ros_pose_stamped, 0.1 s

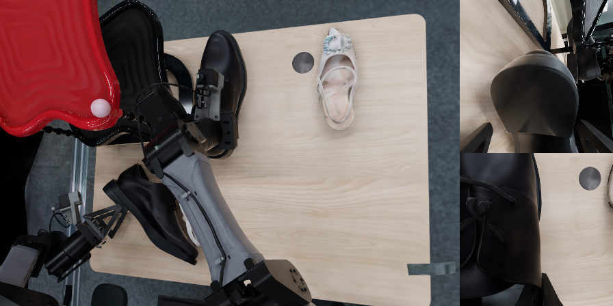R 436 80 120, 37 -8 -92, -6 -100 6, 8. L 241 371 66, 68 -61 -40, 12 -45 89, 92. Camera 300 -199 867, 9 34 -94, 3 -94 -34
right_pose: {position: {x: 0.4361, y: 0.0798, z: 0.1200}, orientation: {x: 0.981, y: -0.024, z: 0.191, w: 0.036}}
right_gripper: {position: 0.0081}
left_pose: {position: {x: 0.2407, y: 0.3712, z: 0.0661}, orientation: {x: 0.801, y: 0.239, z: 0.287, w: 0.468}}
left_gripper: {position: 0.0918}

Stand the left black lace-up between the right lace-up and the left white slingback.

right_pose: {position: {x: 0.4403, y: 0.0780, z: 0.0759}, orientation: {x: 0.980, y: 0.005, z: 0.181, w: 0.086}}
right_gripper: {position: 0.0000}
left_pose: {position: {x: 0.2517, y: 0.3699, z: 0.0669}, orientation: {x: 0.801, y: 0.240, z: 0.306, w: 0.455}}
left_gripper: {position: 0.0919}
